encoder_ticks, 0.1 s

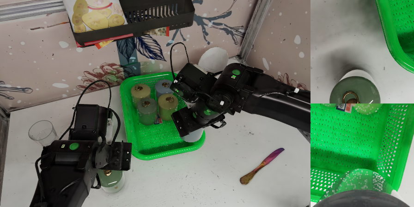R joints 39 107 105 -70 11 30, 349 -77 197, 33 2 -95, 11 -99 2, 79. L joints -21 86 73 -51 1 1, 339 179 175, 39 -14 -91, -36 -93 -1, 86. Camera 68 131 717, 58 -19 -79, -32 -95 0
2489,3268,3237,1246,2176,2392,79,1813,3030,2878,1465,2056,2060,86

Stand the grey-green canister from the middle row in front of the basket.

2529,3115,3086,1289,2128,2236,63,1790,3177,3010,1483,2101,2131,87
